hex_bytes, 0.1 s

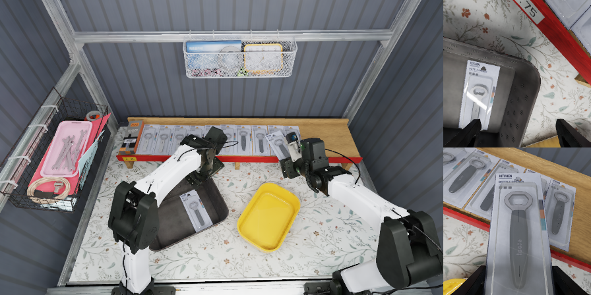R 246 742 527, -15 67 73, 94 -13 32, 67. L -68 766 474, -5 97 25, 75 -13 65, 83. Camera 902, -1 78 62, 100 1 0

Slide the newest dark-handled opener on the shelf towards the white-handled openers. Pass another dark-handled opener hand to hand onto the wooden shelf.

81586180E7EC80B8316A68027E48118127F4814193
